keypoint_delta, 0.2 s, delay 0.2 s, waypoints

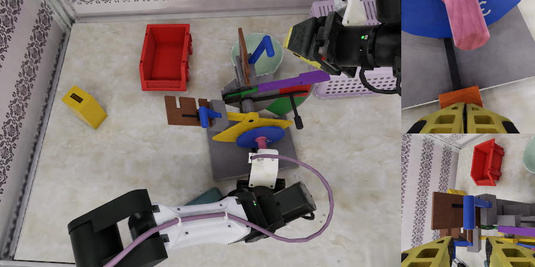R 90 510 374, -73 52 45, 61 79 8, 27. L 34 819 249, 7 72 69, 99 0 -10, 0. Camera 853, -12 91 41, 99 13 0

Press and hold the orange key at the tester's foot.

R475511519498496501504503501 L489459485478509494478506493
